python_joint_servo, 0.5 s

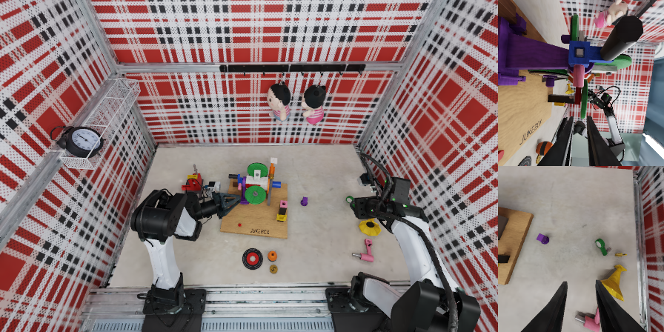R joints -18 61 46 -40 -14 -19, 282 -348 164, 60 7 -80, 10 -99 -1, 41. L joints -9 112 26 84 59 -90, 329 102 135, 37 -93 -2, 4 0 100, 21. Camera -126 56 880, 64 0 -77, -1 -100 0
right.servo_j([-0.307, 1.072, 0.803, -0.690, -0.249, -0.327])
right.gripper.move(0.041)
left.servo_j([-0.164, 1.948, 0.458, 1.464, 1.028, -1.578])
left.gripper.move(0.021)

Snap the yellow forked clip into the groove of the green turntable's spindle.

right.servo_j([-0.482, 1.358, 0.816, -0.508, -0.277, -0.430])
right.gripper.move(0.042)
left.servo_j([-0.160, 1.941, 0.456, 1.464, 1.031, -1.586])
left.gripper.move(0.020)
